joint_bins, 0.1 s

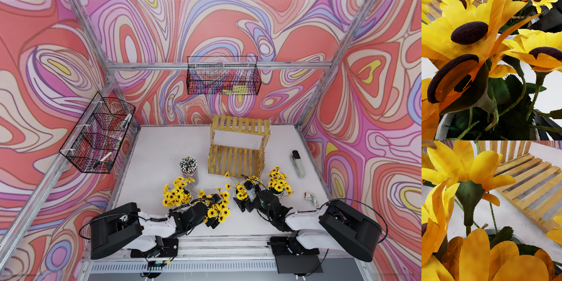R joints 43 76 5 42 2 1, 227 -98 58, 66 58 -47, 66 -75 0, 93. L joints -66 76 11 32 -10 -6, 159 30 58, 51 -67 -54, -80 -60 -1, 93. Camera -115 60 897, 63 -1 -77, -1 -100 0

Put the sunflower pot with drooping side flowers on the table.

128 128 128 128 128 128 255 128 128 128 128 128 128 255
